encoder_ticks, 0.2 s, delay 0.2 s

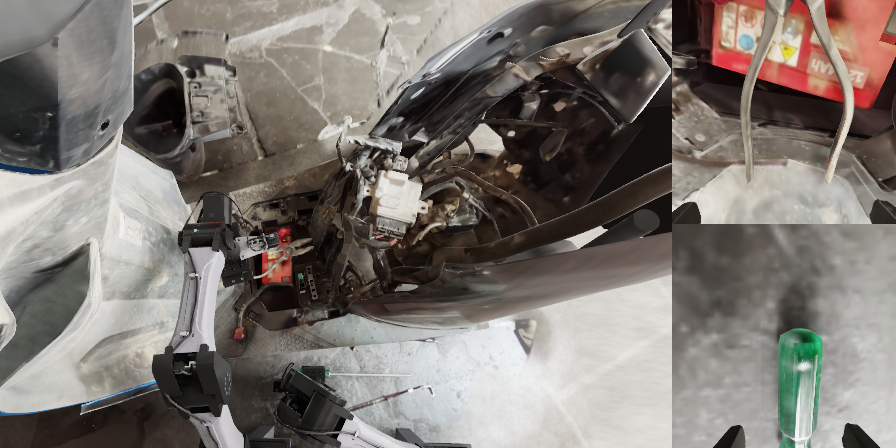R joints 64 158 57 27 7 -29, 162 82 56, 22 18 -96, 98 1 22, 53. L joints 5 124 113 -72 2 75, 445 249 424, 10 -2 -100, -94 -34 -9, 92. Camera 216 4 1357, 33 1 -94, 3 -100 0
2772,3848,2693,2355,2124,1712,53,2109,3462,3329,1230,2072,2902,92

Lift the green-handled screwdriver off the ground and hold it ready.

2752,3944,2778,2367,2111,1701,53,2130,3521,3280,1290,2087,2936,92
